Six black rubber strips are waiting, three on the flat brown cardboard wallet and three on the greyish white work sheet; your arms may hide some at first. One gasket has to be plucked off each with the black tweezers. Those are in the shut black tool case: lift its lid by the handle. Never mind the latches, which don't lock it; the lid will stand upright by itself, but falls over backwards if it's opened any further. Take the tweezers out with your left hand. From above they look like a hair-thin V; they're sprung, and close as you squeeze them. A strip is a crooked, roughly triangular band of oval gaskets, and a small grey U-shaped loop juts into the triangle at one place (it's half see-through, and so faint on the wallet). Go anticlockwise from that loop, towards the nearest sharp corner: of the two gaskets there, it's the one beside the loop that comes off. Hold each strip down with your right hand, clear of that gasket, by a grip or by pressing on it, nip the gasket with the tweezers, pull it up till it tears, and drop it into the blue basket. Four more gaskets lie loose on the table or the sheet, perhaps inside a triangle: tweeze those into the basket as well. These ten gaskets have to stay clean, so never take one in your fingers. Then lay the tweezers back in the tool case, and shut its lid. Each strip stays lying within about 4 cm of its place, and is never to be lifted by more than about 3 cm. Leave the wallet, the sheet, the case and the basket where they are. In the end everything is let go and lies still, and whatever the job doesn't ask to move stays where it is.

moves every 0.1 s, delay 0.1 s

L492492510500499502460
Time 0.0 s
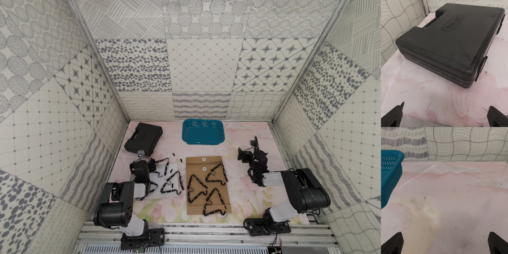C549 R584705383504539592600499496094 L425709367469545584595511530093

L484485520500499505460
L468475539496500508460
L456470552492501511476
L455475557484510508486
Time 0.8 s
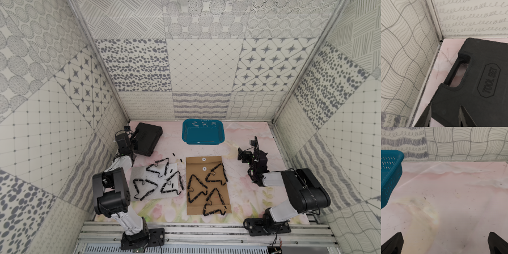C549 R584705383504539592600499496094 L401689398473553580596522518031

L507535537471535480500
L501545532474530481500
L498550524477526483500
L500549508481520486500
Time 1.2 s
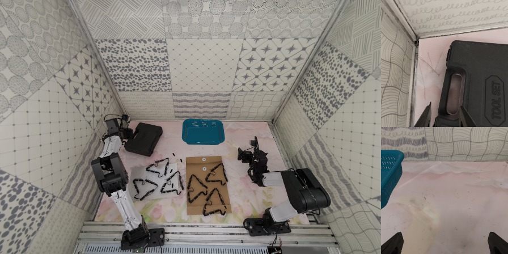C549 R584705383504539592600499496094 L396697416502571570599508488031

L503541500485515489500
L508526492490510492500
L508511494495507495500
L507502496498505497500
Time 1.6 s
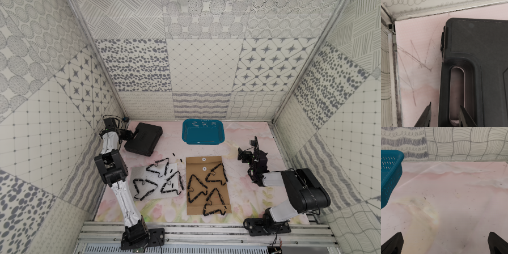C549 R584705383504539592600499496094 L395708416514579560598499479031

L504499499500504498500
L503499500500503498500
L503499501500503498500
hold
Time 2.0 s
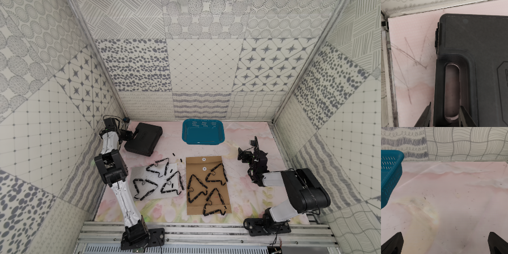C549 R584705383504539592600499496094 L396707416516579560597498477031

L501503500
L501506498
L500505498
L499502499
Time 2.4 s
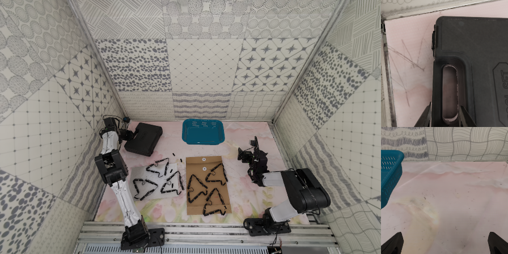C549 R584705383504539592600499496094 L396707416518579559597497475031

hold
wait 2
L497502504502500497500
L495503509503499493500
L495509516504499491500
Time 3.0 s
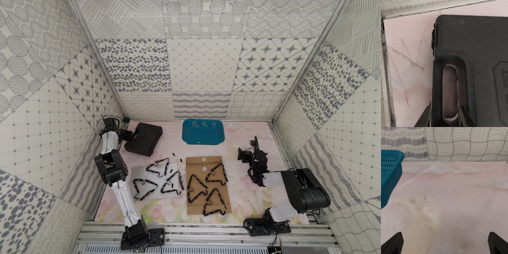C549 R584705383504539592600499496094 L396708416520578559597495475031

L496513520504498490500
L502514518502499491500
L506512516502499493500
L507506512501499495500
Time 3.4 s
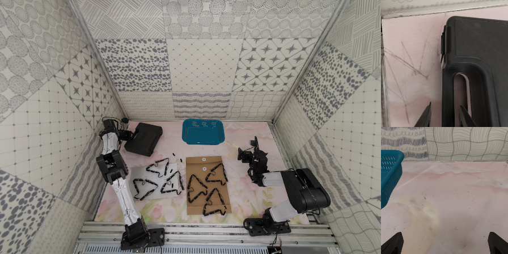C549 R584705383504539592600499496094 L394714422525575562596488475031

L508505509500499497500
L506505508
L506506506
L505505504
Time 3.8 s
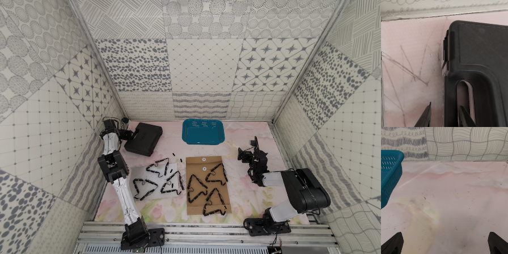C549 R584705383504539592600499496094 L394715423526573563596487476031

L505504503
L505504502
L505504502
L505504502
L504504502
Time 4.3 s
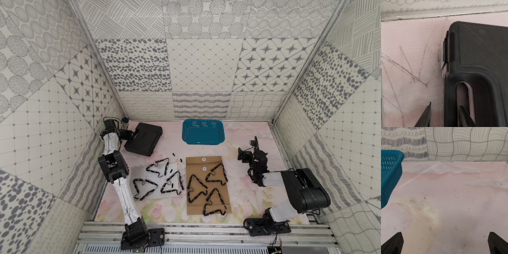C549 R584705383504539592600499496094 L394715424526573562596486476031

L503504502
L501503501
L499502500
L498502499
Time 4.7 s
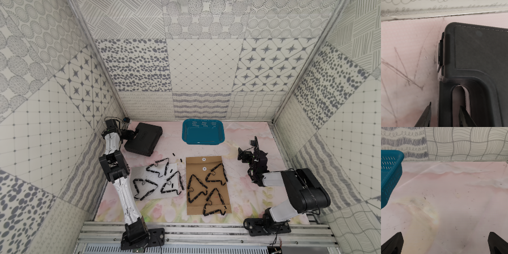C549 R584705383504539592600499496094 L396715424527573562596485476031

L498501499
L498501499
L498502499
L498501499
L498501499
L498501499
hold
L499501499500500500491
L500501499500500500491
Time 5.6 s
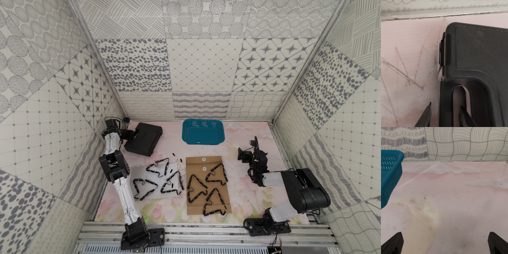C549 R584705383504539592600499496094 L396715425526574562596485476027

L500501499500500500483
L500501499500500500485
L500502498499500500488
L500501498500500500492
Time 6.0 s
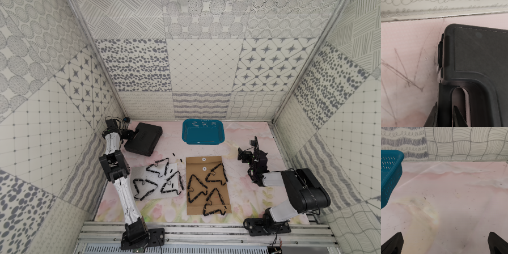C549 R584705383504539592600499496094 L396715425526573563596486476017

L500501498500500500492
L500501498499500500492
hold
L500489499501500503490
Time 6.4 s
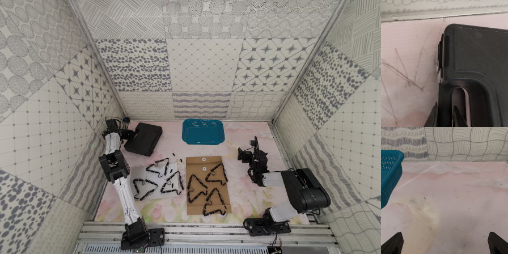C549 R584705383504539592600499496094 L396715425526573563596486476017

L500476500504500507490
L501471500505500510490
L502466501506500512490
L502468502505501514490
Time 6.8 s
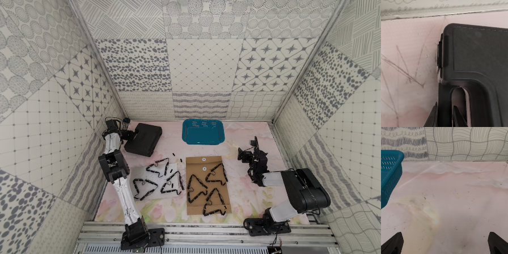C549 R584705383504539592600499496094 L396715423523574563597489478017

L503470503505501515490
L502470505506502513490
L502470506506502510490
L501470507506502507490
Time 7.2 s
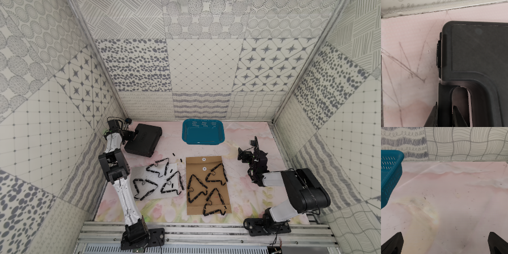C549 R584705383504539592600499496094 L396715422516577562598497479017

L501470507506503506490
L502470507507503506490
L502470507507503506490
L502470507506503505490
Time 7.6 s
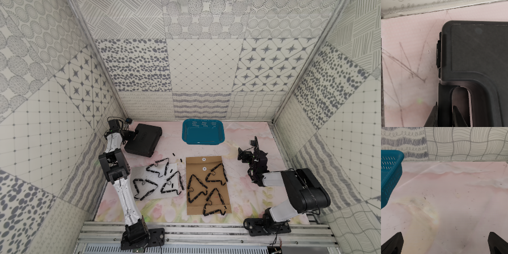C549 R584705383504539592600499496094 L396715422514577562598499478017

L501473506506502503490
L501478506505501501490
L500481505505500499490
L501483505504499498490
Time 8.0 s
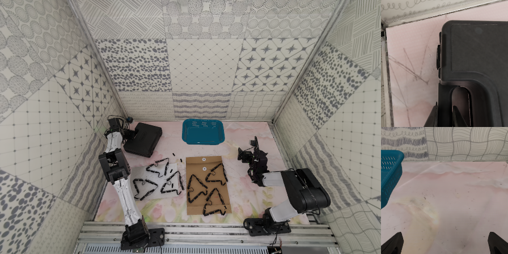C549 R584705383504539592600499496094 L396712422512577563597505475017

L501484505504499498490
L501486505504499497490
L501490504503499497490
L501493504502499497490
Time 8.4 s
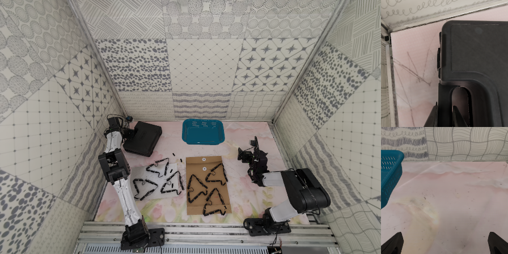C549 R584705383504539592600499496094 L396709423512576564597505476017

L502497503502500498490
L502499502
L502502500
L502503500
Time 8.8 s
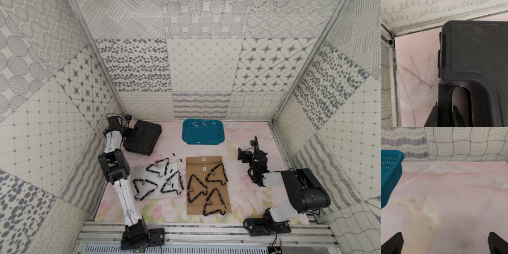C549 R584705383504539592600499496094 L396708424512574566597505477017

L501503500
L500504499
L500504499
L500504499
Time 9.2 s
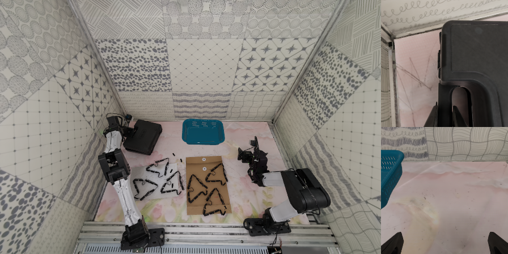C549 R584705383504539592600499496094 L397707424513574566597504476017

L500504498
L500504498
L500504499
L500502499
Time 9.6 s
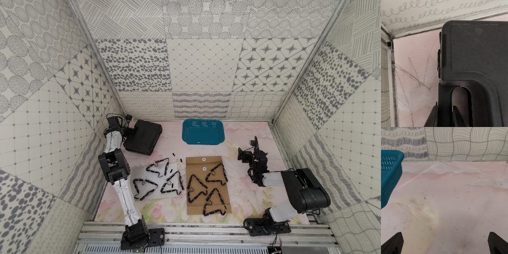C549 R584705383504539592600499496094 L397708424513574566597504476017

L499502499
L499502499
L500499498499500502490
L501495498500500504490
L503489497501500508490
L504483497502499512490
L506475499504499517490
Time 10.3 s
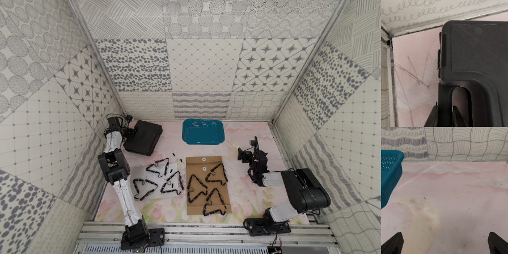C549 R584705383504539592600499496094 L398707422511575566597506476017

L506469501507499520490
L505467502508499522490
L504467502508498523490
L503468503508498524490
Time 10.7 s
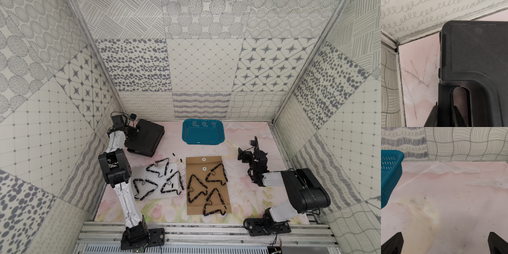C549 R584705383504539592600499496094 L404699420501572569594523475017

L503470502508497524490
L504470501508497525490
L504470501508496525490
L505469501509496525490
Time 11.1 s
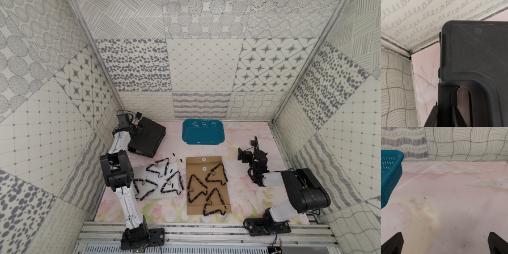C549 R584705383504539592600499496094 L409693419489568572587541475017

L505469501509496525490
L505469500510495525490
L506469500510495525490
L506469500510495525490
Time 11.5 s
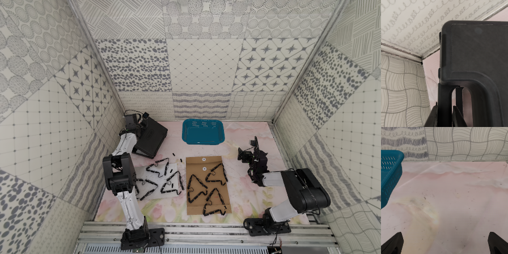C549 R584705383504539592600499496094 L416688417478561576577559476017

L507468500511494525490
L507469499511494525490
L509470498511494525490
L509471498511494525490
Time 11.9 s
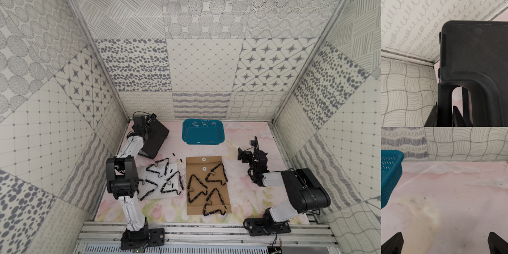C549 R584705383504539592600499496094 L424683415468551580564574479017

L509473497510493525490
L508476496509493524490
L506480496509493522490
L502483496507492520490
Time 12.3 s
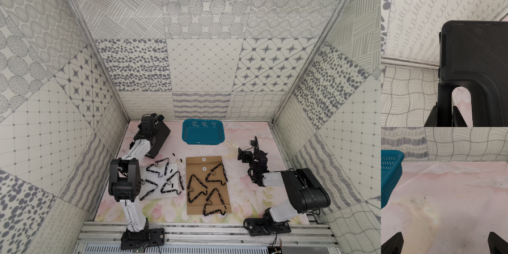C549 R584705383504539592600499496094 L432678414462538584549585484017

L499486496507492517490
L495488497505492514490
L493490496505492512490
L490492497503492510490
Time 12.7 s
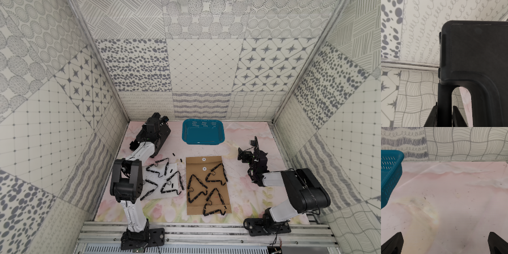C549 R584705383504539592600499496094 L435676413459531586541590487017

L489493497503492508490
L488494498502492506490
L488494498502492506490
L488495498502492506490
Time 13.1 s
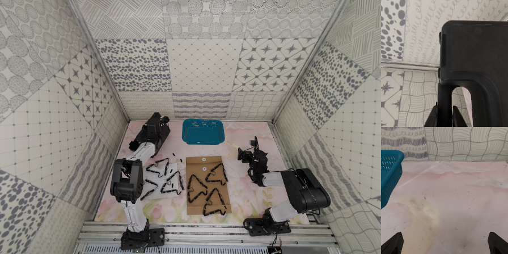C549 R584705383504539592600499496094 L436676413458529586539591488017

L488495498502492506490
L489496498502493505490
L491498498502494503490
L494501499501496502490
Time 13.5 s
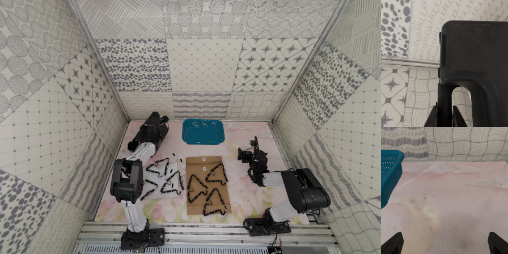C549 R584705383504539592600499496094 L433674413453525584535593492017

L497503499
L499504500
L501504501
L502504501
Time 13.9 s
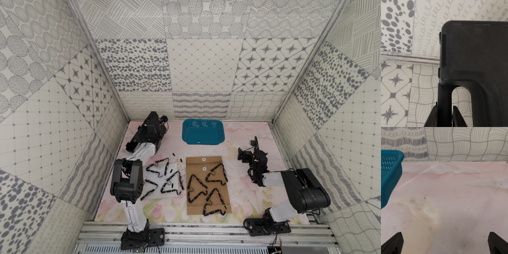C549 R584705383504539592600499496094 L432674412450524583534594493017

L502505502
L502505502
L501504501
L501504501
L501504501
L502504501
L501504501499500499516
L501503501499500499516
L501502501499500499512
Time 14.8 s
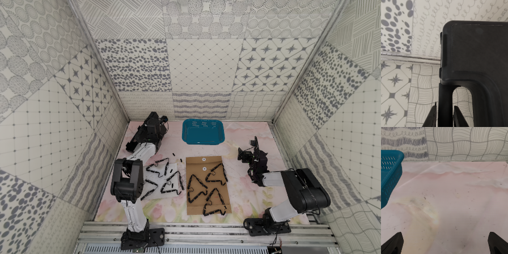C549 R584705383504539592600499496094 L433674413450523584535594494031

L500504500
L500504500
L500504500
L500504500
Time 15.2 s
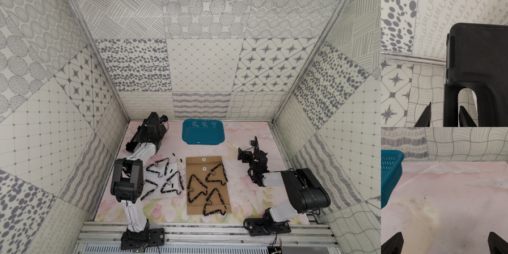C549 R584705383504539592600499496094 L433673413450523584535593495031

L500504500
L500504500
L500504500
L500504499
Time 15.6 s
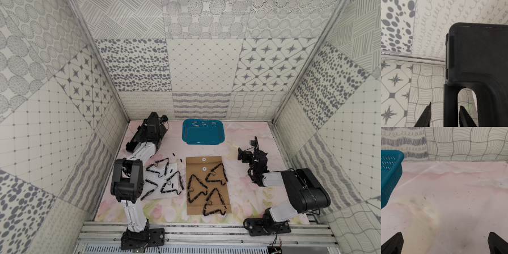C549 R584705383504539592600499496094 L433674413450524583535593494031

L500503500
hold
hold
hold
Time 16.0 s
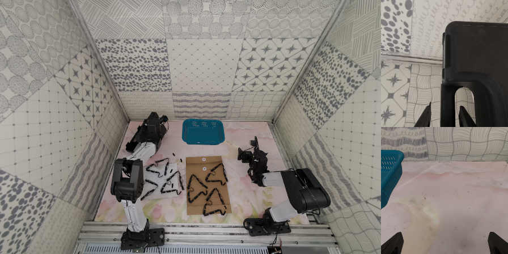C549 R584705383504539592600499496094 L433674413450525583535593492031

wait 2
L502500500
L504500500501502500500
L505500500
L507499500501501501500
L508499499
L510499498
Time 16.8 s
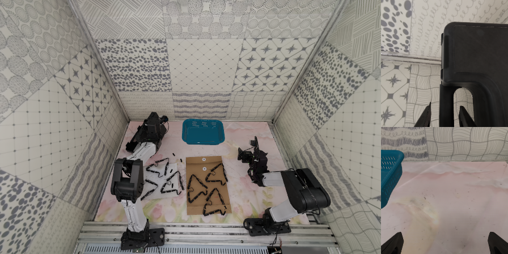C549 R584705383504539592600499496094 L434675413451525583535593492031

L515499498501501501500
L520499498501502501500
L530485502504505498500
L536472506507507495500
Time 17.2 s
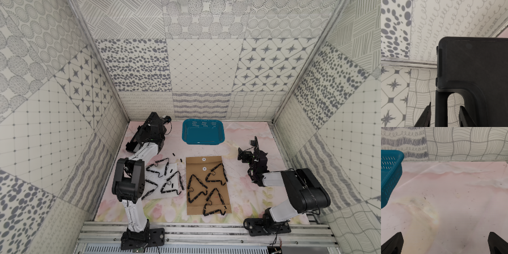C549 R584705383504539592600499496094 L440674413455525585535593491031

L523448514510508491500
L508431520512509488500
L476438520507509488500
L449454517501507490500
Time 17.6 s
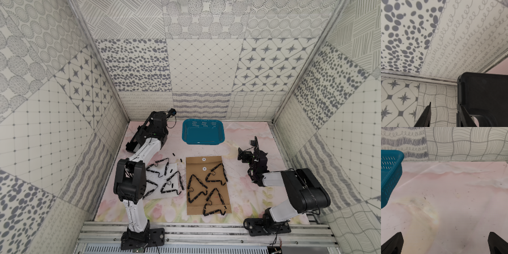C549 R584705383504539592600499496094 L446654419464517592542591499031

L430489510491506491500
L427513505486506491500
L437542500481507487500
L445560497478508484500
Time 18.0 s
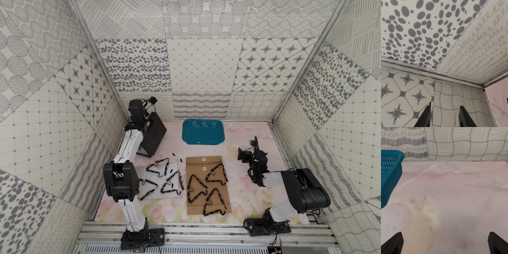C549 R584705383504539592600499496094 L417648422465524590549587496031

L456572490476507478500
L464574485477506474500
L478574481479503469500
L489572479480501467500
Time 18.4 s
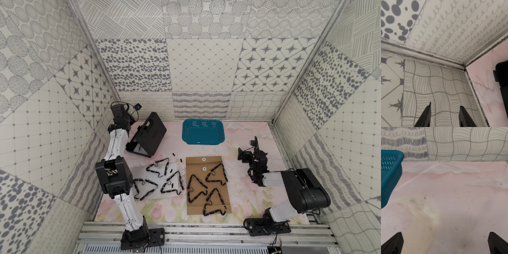C549 R584705383504539592600499496094 L399669419474551582566572476031

L502569479481499465500
L510566479482497464500
L518561479482494464500
L523558478482492465500
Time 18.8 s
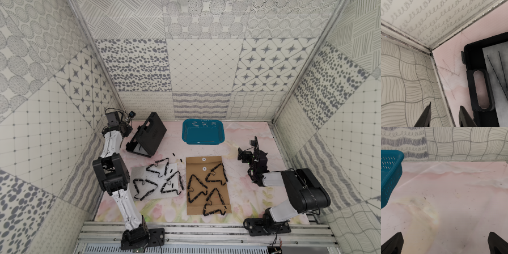C549 R584705383504539592600499496094 L398689413491571569585542468031

L527553479482491467500
L530548480483490469500
L526540483485492476500
L523532486488493481500
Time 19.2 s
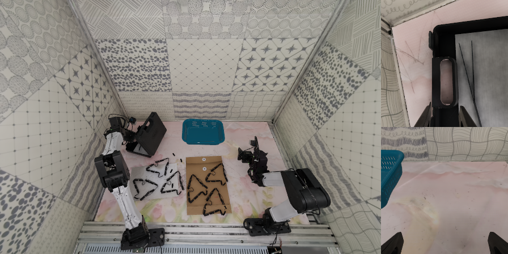C549 R584705383504539592600499496094 L403704409506582557595512473031

L516521489491496487500
L513513492494498491500
L511508494496500494500
L509506495497501495500
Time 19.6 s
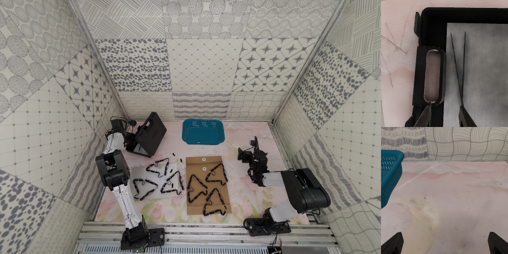C549 R584705383504539592600499496094 L405708408510584553597503477031

L508505496498501496500
L508505496498501496500
L507505497498501497500
L505505497
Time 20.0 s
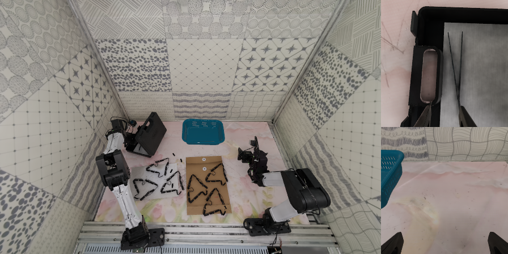C549 R584705383504539592600499496094 L406708407512585552597501476031

L503505497
L501503498
L500502499
L500502499
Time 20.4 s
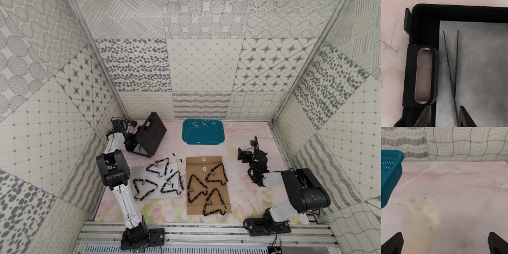C549 R584705383504539592600499496094 L407709407514585551597499476031

hold
hold
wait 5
L504506509501499501500
L508512517502498501500
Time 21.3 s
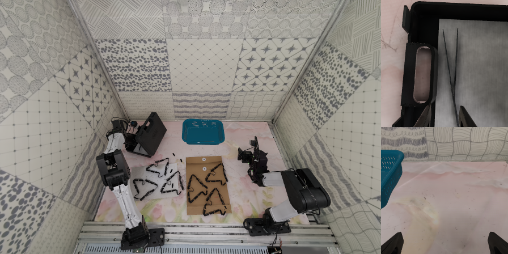C549 R584705383504539592600499496094 L407709407514585551597499476031

L512518525503497502500
L512518530505496503500
L507509528506495503500
L501500526507495504500
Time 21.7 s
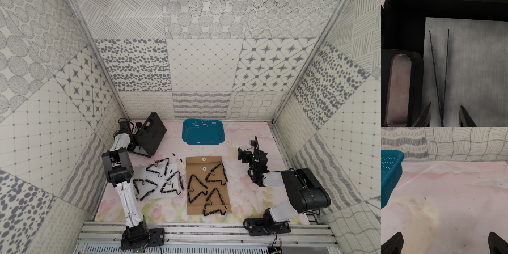C549 R584705383504539592600499496094 L414719411515586549597497476031

L494491520507495504500
L492488517507496504500
L493488513506497503500
L494489511505498503500
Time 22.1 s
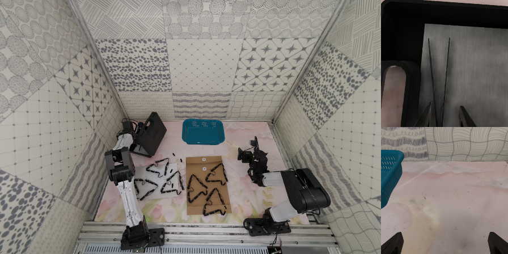C549 R584705383504539592600499496094 L414719414513584552598498479031

L494490510504499503500
L495490509503499503500
L495491508503499503500
L497495505
